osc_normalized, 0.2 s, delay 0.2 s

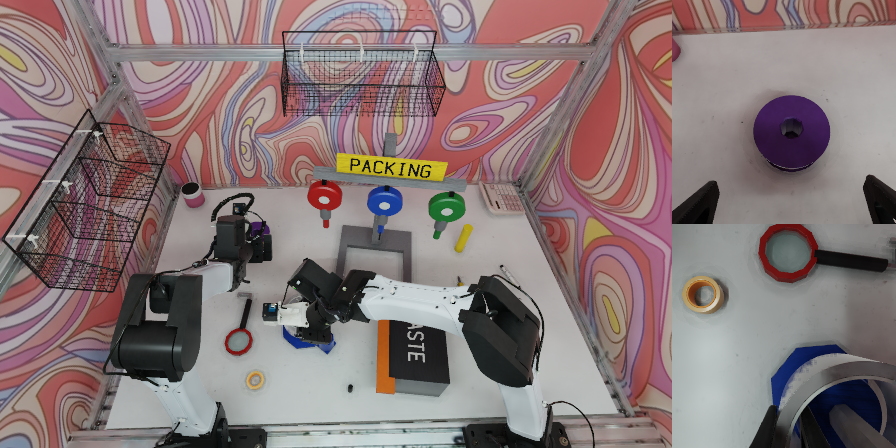R 219 141 80, 5 50 -87, 100 1 6, 16. L 465 282 87, 79 0 -62, 0 -100 0, 95. Camera -114 67 872, 63 -1 -78, -2 -100 0

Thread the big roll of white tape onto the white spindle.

[-0.009, -0.014, 0.023, -0.001, 0.007, 0.006, 0.40, 0.065, -0.009, -0.074, 0.000, 0.004, -0.002, -0.99]
